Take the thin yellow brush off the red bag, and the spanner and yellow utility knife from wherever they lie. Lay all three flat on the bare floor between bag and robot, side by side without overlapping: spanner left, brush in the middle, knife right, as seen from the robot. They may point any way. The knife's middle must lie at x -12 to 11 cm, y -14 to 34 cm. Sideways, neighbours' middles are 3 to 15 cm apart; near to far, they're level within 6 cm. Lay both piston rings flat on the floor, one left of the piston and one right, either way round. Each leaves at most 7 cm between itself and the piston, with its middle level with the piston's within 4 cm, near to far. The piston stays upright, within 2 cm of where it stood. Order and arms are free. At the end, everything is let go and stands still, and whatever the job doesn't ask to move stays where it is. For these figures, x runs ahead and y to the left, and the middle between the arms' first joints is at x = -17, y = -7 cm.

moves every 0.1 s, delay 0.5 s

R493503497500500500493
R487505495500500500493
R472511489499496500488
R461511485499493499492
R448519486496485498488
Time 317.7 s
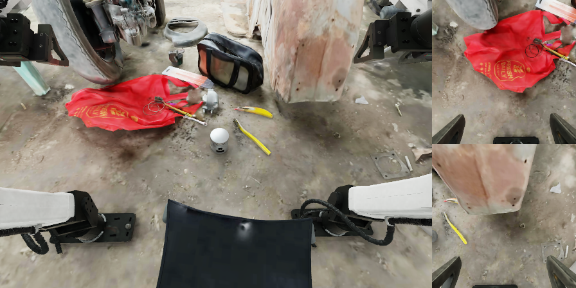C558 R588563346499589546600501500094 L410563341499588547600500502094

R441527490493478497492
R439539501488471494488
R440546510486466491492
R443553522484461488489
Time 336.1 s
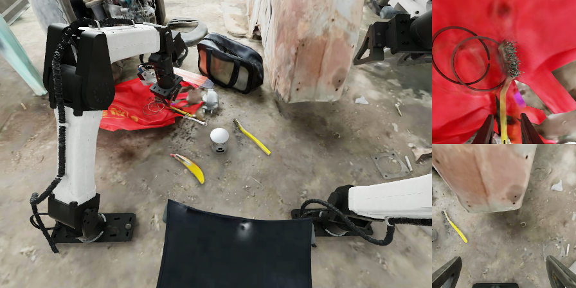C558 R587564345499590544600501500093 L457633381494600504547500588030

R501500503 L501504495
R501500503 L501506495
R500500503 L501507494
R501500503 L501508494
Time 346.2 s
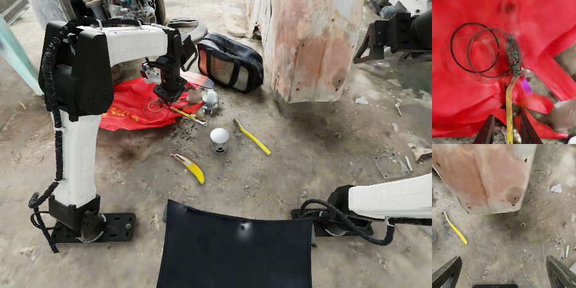C558 R588563346499589545600501500093 L459629377482598510552500586029

L494506500
L495506502
L496508503500499500500
L496509503
L497511503
L498511502
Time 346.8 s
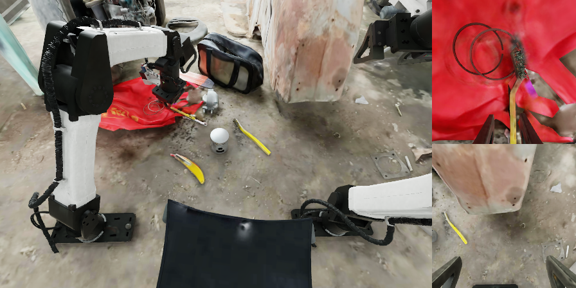C558 R588563346499589545600501500093 L457631376482598509552502586029

L499510501
L499510501
L499510501
L499510502
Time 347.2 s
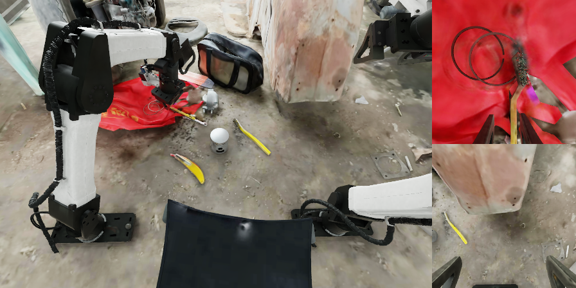C558 R588563346499589545600501500093 L457632377482598508551502586029

L499511502
L499511501
L499511501
L499511501
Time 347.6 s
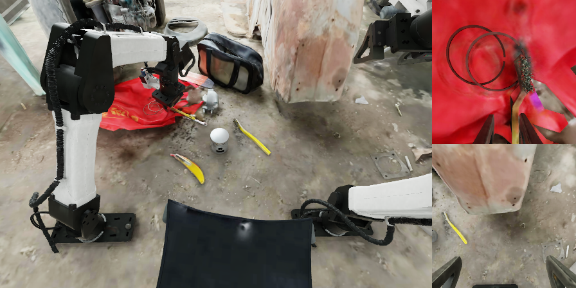C558 R588563346499589545600501500093 L456635377481598508551503586029

L500500500
hold
hold
hold
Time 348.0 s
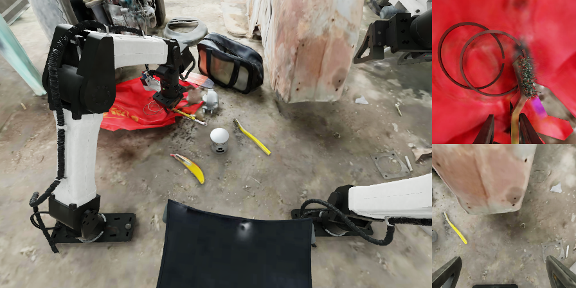C558 R588563346499589545600501500093 L456637377482598508551502586029

L500500500500500500471
L500500500500500500471
L501501502501500499489
L501501500500500499493
L501501500500500499493
L501501500500500499493
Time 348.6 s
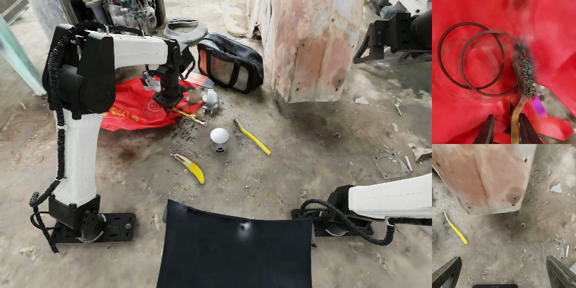C558 R588563346499589545600501500093 L456637376481598508551503586020

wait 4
L501493500
L501486499
L504471488500501499493
L508456477500502499493
L515444454500504499493
L522436436501506499493
L529443420502508498493
L529455415502508498493
L520473411500506498493
